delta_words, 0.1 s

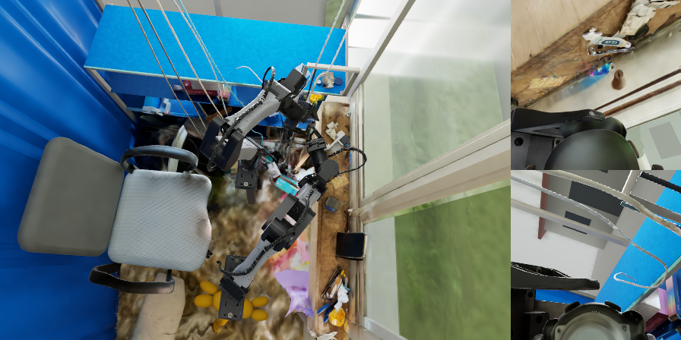R 204 924 431, -22 -6 97, 31 94 13, 58. L 199 914 438, 69 68 -23, 56 -31 77, 65. Camera 1335, 0 96 29, 100 0 0

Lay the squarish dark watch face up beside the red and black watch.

R tipaway 0 close 40 L left 2 down 10 away 2 ccw 1 tipleft 1 close 5
